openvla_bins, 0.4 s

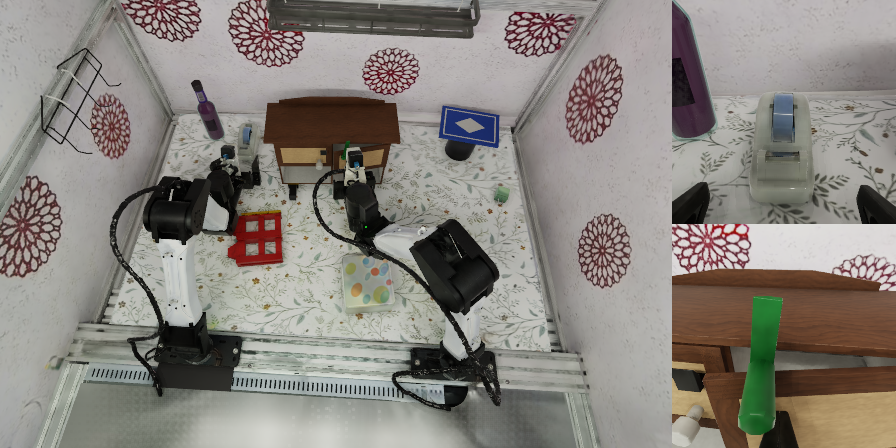R 32 -156 939, -14 -84 52, 99 -11 9, 0. L -284 -195 1100, 8 -81 58, 100 8 -3, 91. Camera 935, 1 -46 -89

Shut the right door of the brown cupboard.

125 118 133 127 131 134 0 128 128 128 128 128 128 250
